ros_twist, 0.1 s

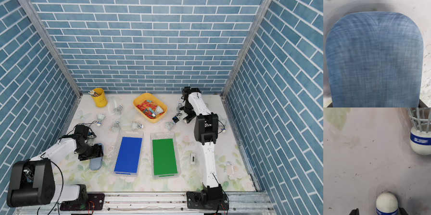R 468 -246 46, -5 0 -100, 84 54 -5, 40. L 224 298 28, 12 -14 -98, 14 -98 15, 67. Camera -121 -67 881, 64 -1 -77, 0 -100 1

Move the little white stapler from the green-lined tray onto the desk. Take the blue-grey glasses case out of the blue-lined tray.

right_twist: {linear: {x: -0.001, y: -0.001, z: -0.043}, angular: {x: 0.01, y: 0.01, z: 0.05}}
right_gripper: {position: 0.034}
left_twist: {linear: {x: 0.000, y: 0.000, z: 0.000}, angular: {x: 0.00, y: 0.00, z: 0.00}}
left_gripper: {position: 0.065}
